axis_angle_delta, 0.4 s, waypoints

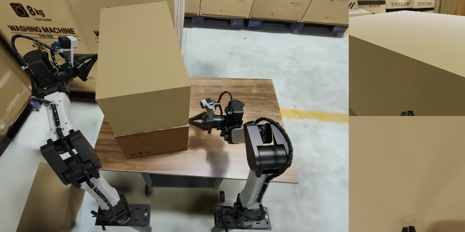R 342 -33 166, 5 100 -3, 3 -3 -100, 0. L 467 322 398, 74 -67 -4, -67 -74 2, 0. Camera -117 5 891, 55 3 -83, 3 -100 -2

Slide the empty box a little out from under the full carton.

right position: -0.2 0.4 0.3; rotation: -0.03 -0.59 0.80 0.2
left position: 0.3 -1.0 -0.1; rotation: -0.37 0.90 -0.24 0.8
